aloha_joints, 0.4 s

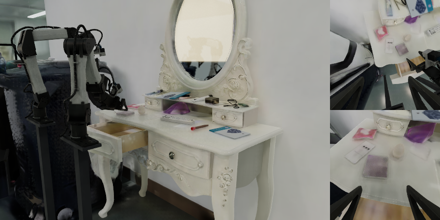R joints 42 95 35 21 23 13, 341 -17 51, 80 17 -58, 26 -96 7, 93. L joints -1 79 85 -66 9 9, 325 194 255, 50 -17 -85, -24 -97 6, 91. Camera -459 -1221 346, 68 71 -21, 72 -69 0
[-0.023, 1.371, 1.492, -1.157, 0.164, 0.158, 0.97, 0.729, 1.665, 0.618, 0.363, 0.410, 0.228, 0.99]

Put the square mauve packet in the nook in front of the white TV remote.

[0.202, 1.311, 1.686, -1.425, 0.121, 0.173, 0.98, 0.774, 1.812, 0.718, 0.496, 0.495, 0.301, 1.00]
